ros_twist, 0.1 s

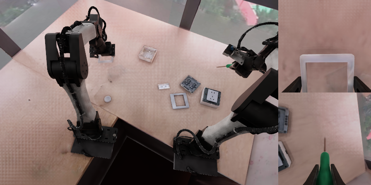R 372 -365 157, 51 19 -84, 79 -49 37, 21. L 412 275 71, 25 -3 -97, 17 -98 7, 86. Camera -114 6 733, 44 7 -90, 15 -99 0

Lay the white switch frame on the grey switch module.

right_twist: {linear: {x: 0.035, y: -0.006, z: -0.020}, angular: {x: 0.15, y: -0.14, z: -0.09}}
right_gripper: {position: 0.000}
left_twist: {linear: {x: -0.018, y: -0.107, z: 0.002}, angular: {x: 0.02, y: -0.01, z: -0.13}}
left_gripper: {position: 0.070}
